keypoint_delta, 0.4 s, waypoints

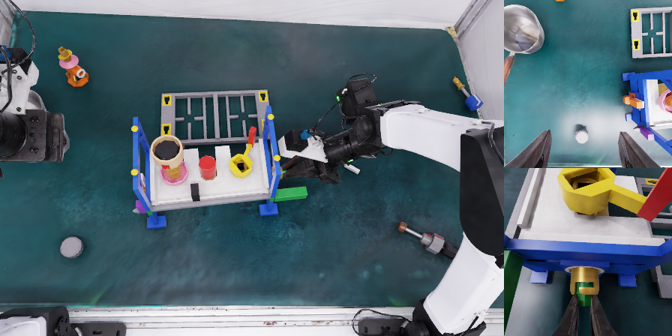R 106 674 329, -77 63 -10, -12 1 99, 13. L -294 502 283, 0 91 40, 100 -1 1, 61. Camera 724, 4 90 44, 100 -5 0

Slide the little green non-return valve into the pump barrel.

R499500500504500475498501524 L500500500495500500504500500
